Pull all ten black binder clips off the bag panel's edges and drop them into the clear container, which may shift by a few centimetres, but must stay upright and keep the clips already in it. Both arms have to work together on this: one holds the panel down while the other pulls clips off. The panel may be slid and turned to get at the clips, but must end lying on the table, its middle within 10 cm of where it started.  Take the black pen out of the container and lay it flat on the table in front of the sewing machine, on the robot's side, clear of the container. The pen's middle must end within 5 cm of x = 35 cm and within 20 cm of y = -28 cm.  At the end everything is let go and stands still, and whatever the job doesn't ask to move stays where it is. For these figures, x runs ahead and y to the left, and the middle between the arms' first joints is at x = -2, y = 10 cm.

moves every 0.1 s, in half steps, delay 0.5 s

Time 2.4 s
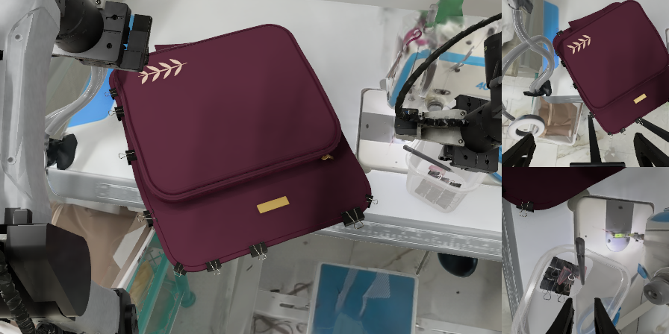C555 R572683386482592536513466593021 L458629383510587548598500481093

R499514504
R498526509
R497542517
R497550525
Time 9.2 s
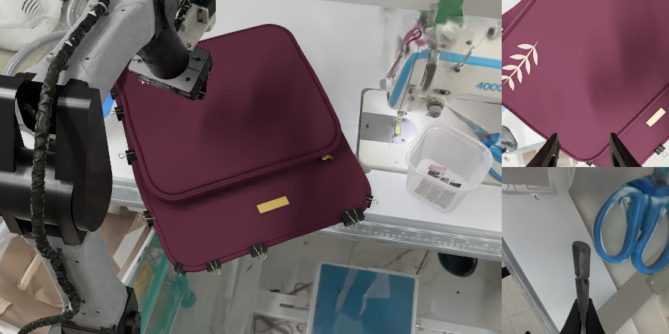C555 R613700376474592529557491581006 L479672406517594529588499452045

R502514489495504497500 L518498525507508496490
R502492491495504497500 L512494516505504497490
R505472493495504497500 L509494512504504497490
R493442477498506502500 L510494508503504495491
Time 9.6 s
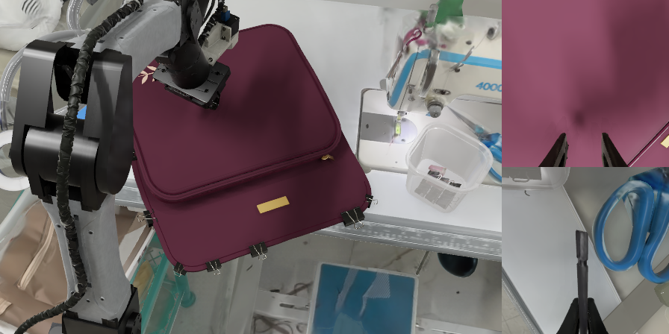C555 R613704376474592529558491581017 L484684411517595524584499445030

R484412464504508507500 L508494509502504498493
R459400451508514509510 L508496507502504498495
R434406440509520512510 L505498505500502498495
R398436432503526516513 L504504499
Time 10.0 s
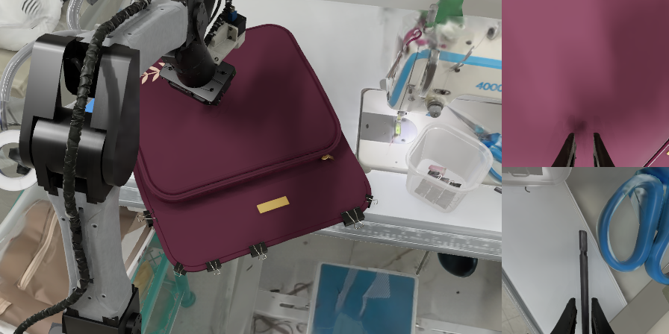C555 R613704375474593527559493581016 L485684413518595526583500444015

R380456433499530516508 L502504498
R362474445499534515512 L501502496
R359482454501540512508 L500500498
R361500470500546508512
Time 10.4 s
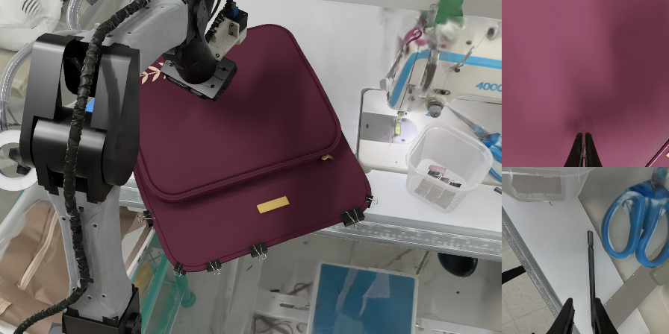C555 R609691369474591532563490577026 L486683415519594527582500442000

R370512484501552506508
R381526507501558504509
R389534525503562504505 L499502496
R402536547507562503500 L499502496
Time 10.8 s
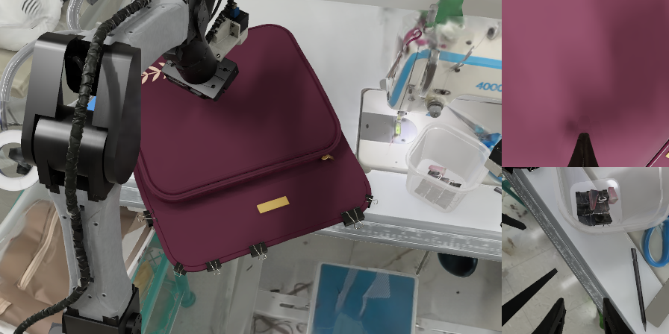C555 R586686358471590533570496571041 L487684415520594527582499442000

R410538560511562504500
R428534564515556503500
R440526566517548505500
R467506558519538504500
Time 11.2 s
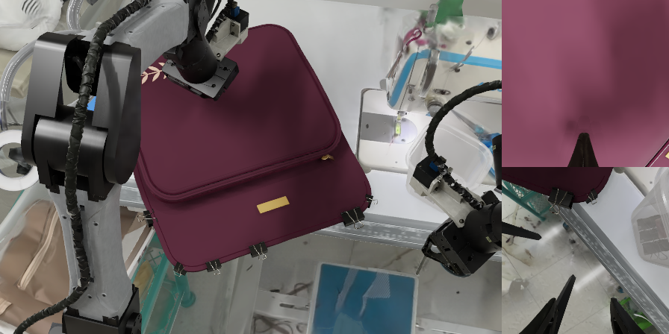C555 R561691352473591531578501563053 L487683415520594527582499442000

R484486552522528506500
R494472548522518506500
R497472542519512504500
R495474536517508503500
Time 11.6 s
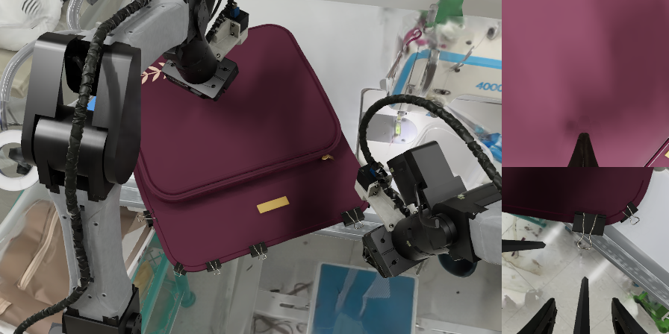C555 R546701355481593532588502547053 L487684415520594526582499442000

R497476533517506503500
R496478528515506501500
R498484519511504502500
R498488511506502501500
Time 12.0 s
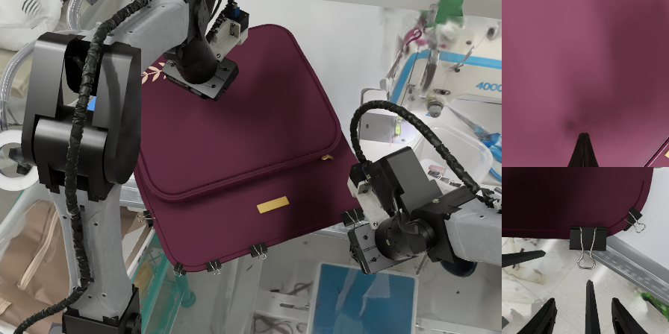C555 R545702357483592535592502540053 L487684415520594526582499442000

R499492504
R498496500
hold
hold
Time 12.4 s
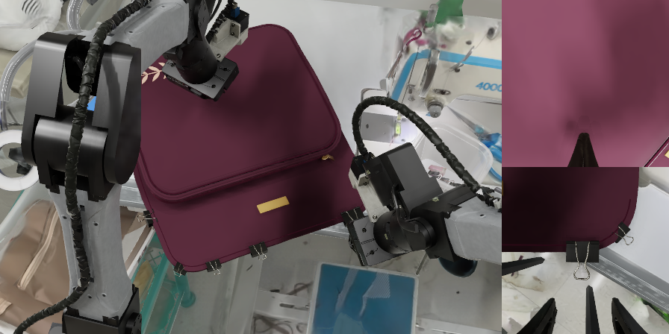C555 R545700361484590541593500536053 L487684415520594526582499442000

hold
R495506507
R492512518
R486520532
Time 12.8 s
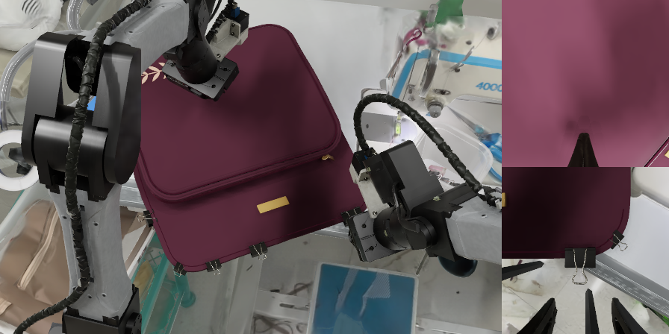C555 R545699361484589542593500536053 L487684415520594526582499442000

R484532538
R485534536
R487530533
R491526524
R493528516
R499528506
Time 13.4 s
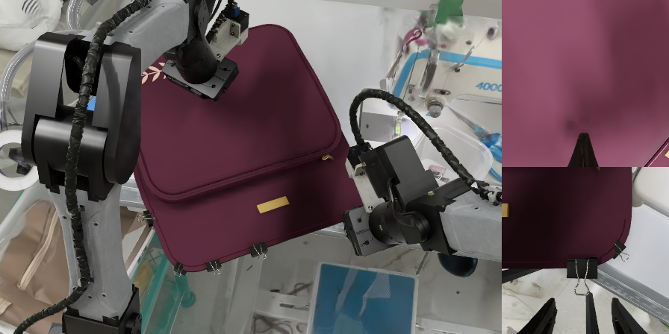C555 R543700365483589543593500536053 L487684415520594526582499442000

R502528502
R504524499498496498495
R505524495496496499495
R507524492495498497490
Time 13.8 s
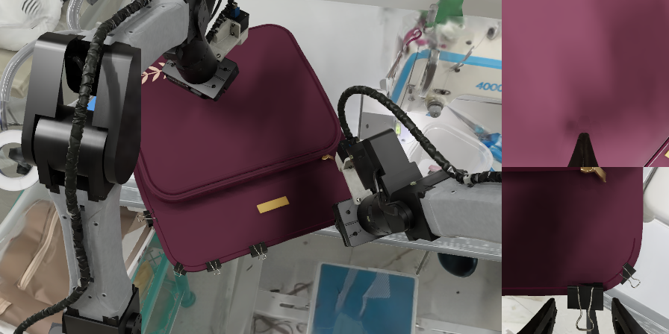C555 R540703370483589543593500536053 L487684415520594526582499442000

R508526490493498497490
R508526490493498497490
R510528488491498496490
R509528486491498496490
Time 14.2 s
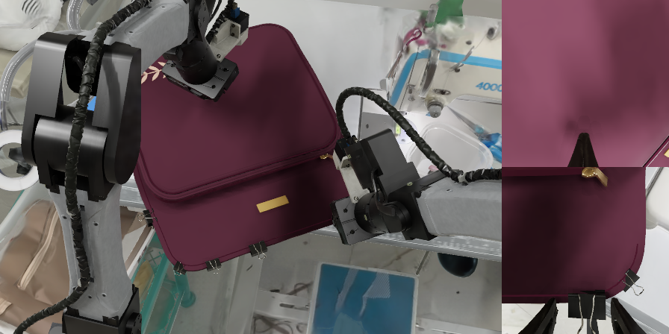C555 R540703371482588545593500537049 L487684414520595526582499442000

R505520487493498497490
R505516485493498497490
R505516487493498497495
R507516486493500497495
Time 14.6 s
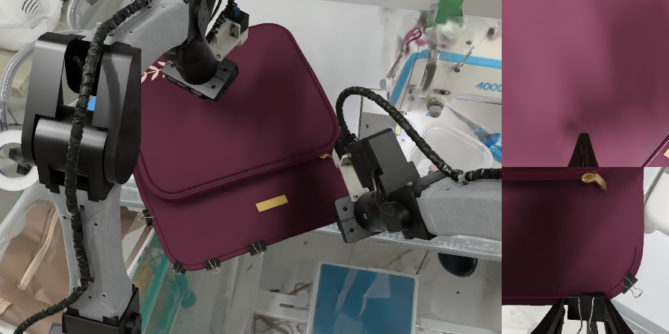C555 R540704372482587545593500537034 L487684414520595526582499442000

R507516486493500497495
R507516484493500497505
R499510478491502498500
R493504469491506498500
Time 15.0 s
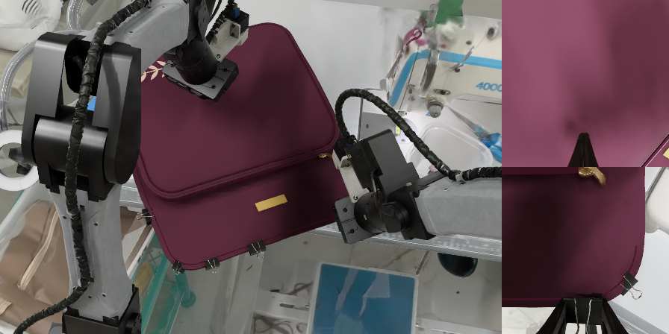C555 R540705372482587545593500537032 L487684414520595526582499442000

R481504457491510498500 L500512498
R470504445491516498500 L500524498
R462504438491518498500 L500532498
R464504438491522498500 L501530504
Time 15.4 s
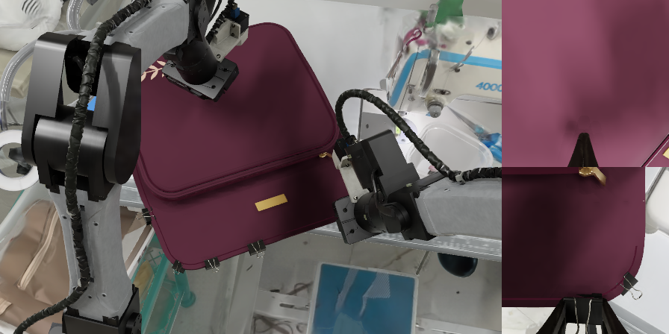C555 R540705372482587546593500537032 L487684414520595526582499442000

R472504447492522500500 L502528508506500499500
R478502452492518500500 L504528507506500499500
R488504464490512500500 L503528505
R496506470490508500500 L503524505
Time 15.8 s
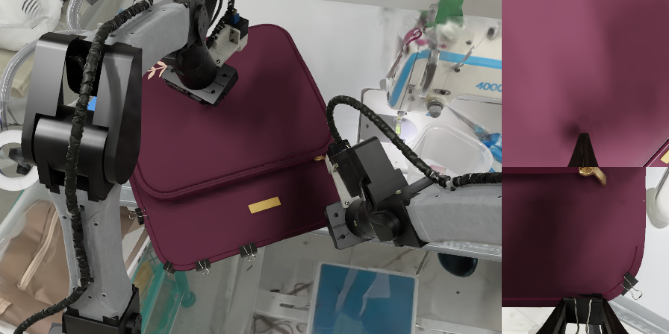C555 R535705368485587546594499534032 L486687413519595524582498442000

R499504474490504500500 L505520505
R497504474489502498500 L505518505
R498504470489500498500 L505516505
R499504465489500498500 L505516505
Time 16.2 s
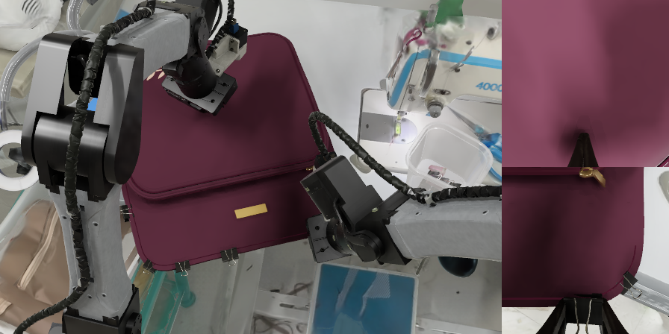C555 R531704364488586549597499525032 L486690413519595526582500442000

R503502456489498498500 L503516504
R505502448489498498500 L503516504
R508494449 L503516504
R505474466505504505500 L503516504
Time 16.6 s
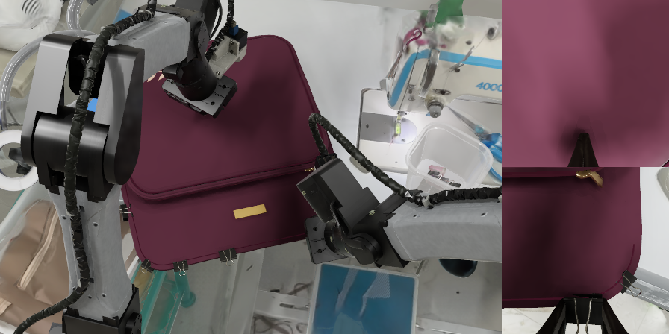C555 R531704364489586549597499523032 L486691413519595526582500442000

R501466475510504508500 L503516504
R502468481510504508500 L503516504
R517450513511502506500 L503516504
R529428543513500505500 L503516504
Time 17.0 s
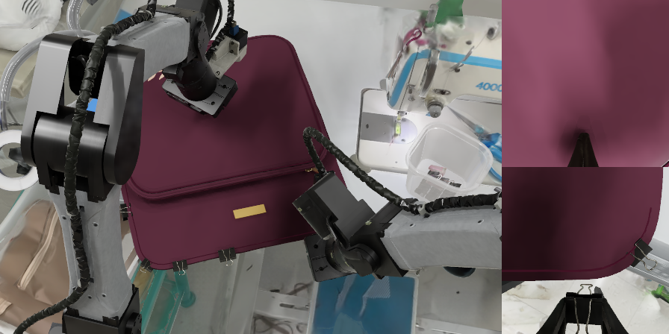C555 R532709355492591540597497526032 L486691413519594527582500442000

R550398573517494505500 L503516504
R562376591521486504500 L503516504
R576362600523476503500 L503516504
R588362596523468501500 L503516504
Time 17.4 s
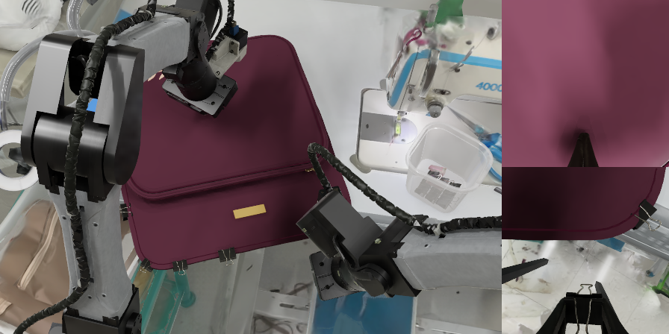C555 R533707349490591540596499527032 L486691413519594527582500442000

R598376586520462500500 L503516504
R600386575520458500500 L503516504
R593408564520456500500 L503516504
R586424560522456499500 L503516504
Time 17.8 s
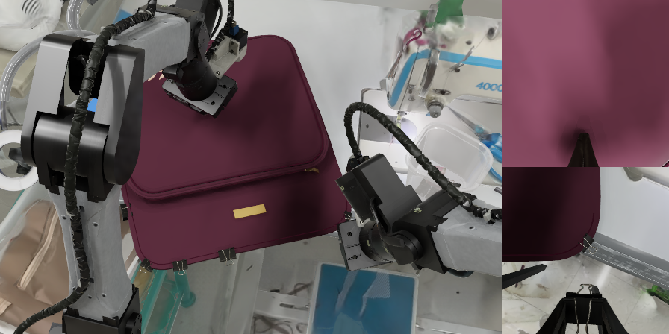C555 R545693361488588545597500525032 L486691413519594527582500442000

R568464553518458500500 L503516504
R555490550518462500500 L503516504
R534514546516466501500 L503516504
R521522551520472500500 L503516504
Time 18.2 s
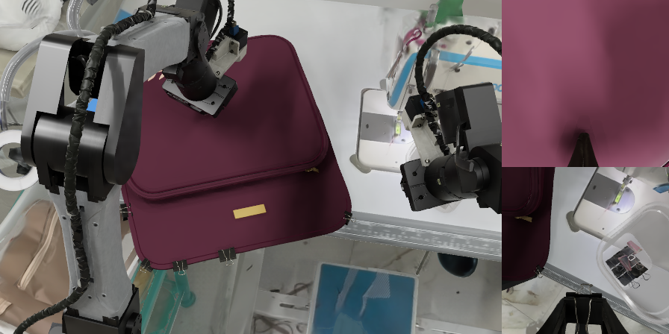C555 R565678375484585550595499533032 L486691413519594527582500442000

R508502545522480499500 L503516504
R502484536522486497500 L503516504
R499470527520492498500 L503516504
R501470522518494498500 L503516504
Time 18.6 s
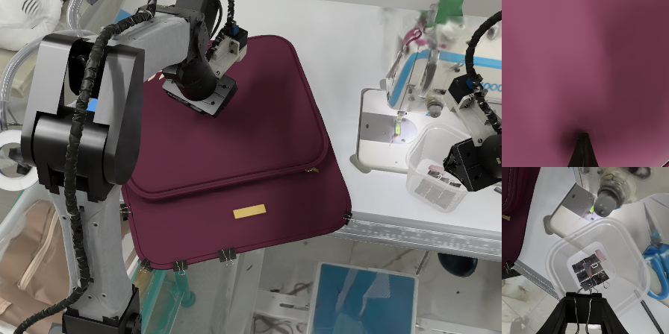C555 R577681379476585547589500545032 L486691413519594527582500442000

R502472520514496499500 L503516504
R502474518514498499500 L503516504
R503476516512498499500 L503516504
R503478514510500500500 L503516504
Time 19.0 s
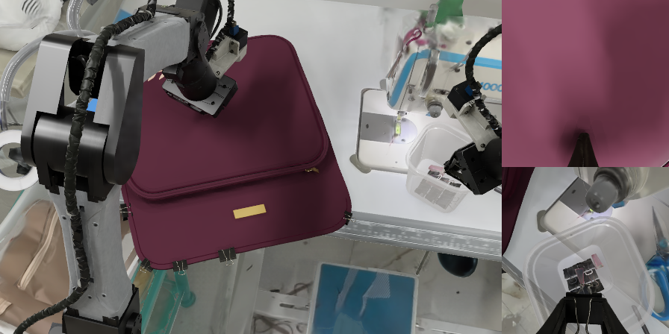C555 R578685383472583548586499551032 L486691413519594527582500442000

R504480507508500500500 L503516504
R501484506 L503516504
R501488504 L503516504
R500496502 L503516504
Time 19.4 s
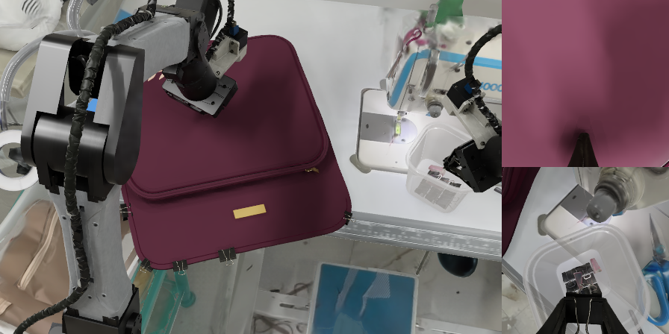C555 R578684384472582550585497553032 L486691413519594527582500442000

L503516504
L503516504
R499514504 L503516504
R498530509 L503516504
